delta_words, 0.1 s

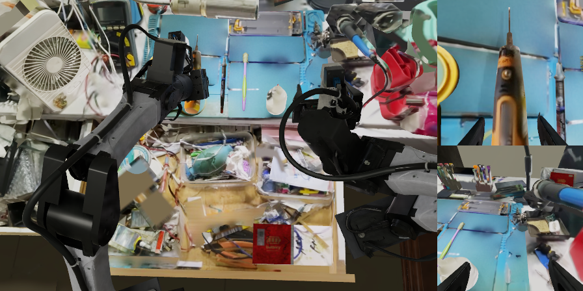R 138 741 350, -3 36 93, 100 -2 4, 83. L -135 840 423, 21 83 52, 98 -22 -4, 55. Camera 863, -9 95 30, 100 9 0

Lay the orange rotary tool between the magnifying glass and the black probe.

R right 0 tipaway 0 close 1 L left 5 up 18 near 1 tipaway 1 ccw 2 open 1
